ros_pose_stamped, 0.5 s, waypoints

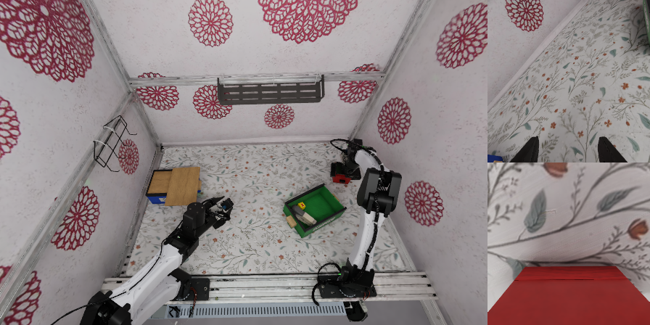R 486 -437 20, 20 -4 -98, -22 -98 0, 90. L 273 139 159, 75 -54 -38, -66 -58 -47, 52. Camera -115 52 888, 64 1 -77, -2 -100 -3
right_pose: {position: {x: 0.4858, y: -0.4367, z: 0.0204}, orientation: {x: 0.989, y: -0.109, z: 0.102, w: 0.010}}
right_gripper: {position: 0.0897}
left_pose: {position: {x: 0.2730, y: 0.1388, z: 0.1589}, orientation: {x: 0.695, y: -0.455, z: 0.556, w: 0.026}}
left_gripper: {position: 0.0520}

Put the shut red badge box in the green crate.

right_pose: {position: {x: 0.4874, y: -0.4377, z: 0.0224}, orientation: {x: 0.988, y: -0.109, z: 0.106, w: 0.010}}
right_gripper: {position: 0.0603}
left_pose: {position: {x: 0.2730, y: 0.1388, z: 0.1587}, orientation: {x: 0.695, y: -0.456, z: 0.556, w: 0.026}}
left_gripper: {position: 0.0522}
